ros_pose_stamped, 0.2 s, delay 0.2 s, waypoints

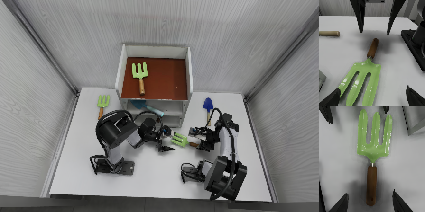R 157 -208 77, 6 40 -91, 98 -18 -1, 61. L 160 -67 48, -2 -94 -34, -100 1 4, 91. Camera -155 0 976, 50 3 -87, 9 -100 2
right_pose: {position: {x: 0.1570, y: -0.2080, z: 0.0769}, orientation: {x: -0.752, y: -0.624, z: -0.158, w: 0.138}}
right_gripper: {position: 0.0610}
left_pose: {position: {x: 0.1603, y: -0.0672, z: 0.0485}, orientation: {x: 0.586, y: -0.572, z: 0.391, w: 0.419}}
left_gripper: {position: 0.0911}

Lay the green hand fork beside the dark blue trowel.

right_pose: {position: {x: 0.1525, y: -0.2028, z: 0.0765}, orientation: {x: -0.733, y: -0.644, z: -0.160, w: 0.147}}
right_gripper: {position: 0.0597}
left_pose: {position: {x: 0.1539, y: -0.0201, z: 0.0909}, orientation: {x: 0.575, y: -0.578, z: 0.398, w: 0.419}}
left_gripper: {position: 0.0918}
